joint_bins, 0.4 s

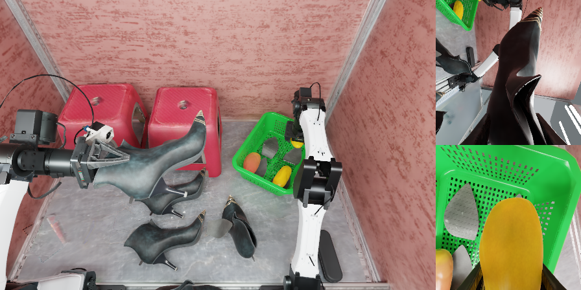R joints -7 137 140 -77 7 9, 513 -384 139, 25 -17 -95, -30 -95 9, 51. L joints -3 72 98 -82 78 -36, 189 128 436, 7 -98 -19, 6 -18 98, 49. Camera -121 -69 891, 63 -1 -78, 0 -100 1

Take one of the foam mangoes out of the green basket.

93 59 29 171 114 92 123 128 128 128 128 128 128 15
